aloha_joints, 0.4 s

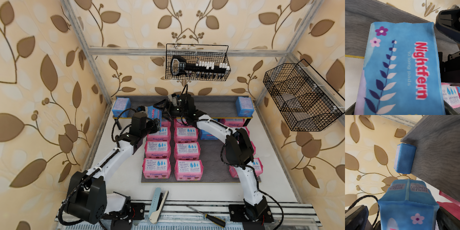R joints 36 131 111 4 -37 66, 458 157 230, 26 94 -21, 17 -26 -95, 92. L joints -16 76 52 -7 1 -26, 393 186 201, 81 -25 -52, -5 -93 37, 76. Camera -123 69 882, 64 1 -77, 1 -100 0
[-0.284, 1.322, 0.903, -0.126, 0.009, -0.450, 0.82, 0.634, 2.280, 1.930, 0.077, -0.647, 1.156, 0.99]

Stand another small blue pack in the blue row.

[-0.284, 1.322, 0.903, -0.126, 0.009, -0.450, 0.39, 0.647, 2.325, 1.998, 0.030, -0.633, 1.156, 1.00]
